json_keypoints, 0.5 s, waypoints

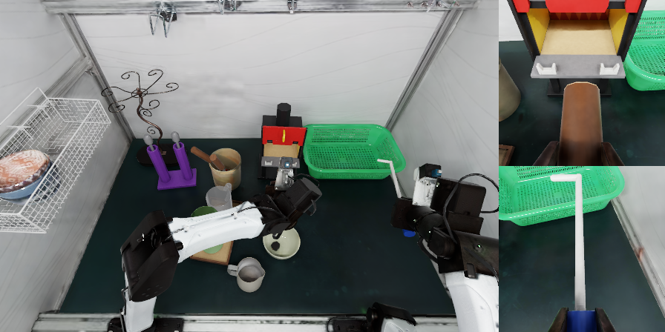R 242 -361 261, 73 -18 -66, -24 -97 0, 22. L 360 -78 189, 88 -9 -48, -10 -100 1, 33. Camera -78 14 792, 65 1 -76, 1 -100 -1
{"right": {"points": [154.9, -340.0, 340.9, 247.0, -341.2, 261.2, 237.0, -381.8, 261.2]}, "left": {"points": [255.4, -67.1, 246.2, 357.9, -104.2, 189.3, 363.1, -51.4, 188.9]}}

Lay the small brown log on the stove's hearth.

{"right": {"points": [155.1, -340.1, 341.0, 244.6, -351.8, 261.4, 239.9, -371.2, 261.4]}, "left": {"points": [275.4, -67.7, 249.8, 380.5, -85.5, 193.9, 382.0, -65.5, 193.9]}}
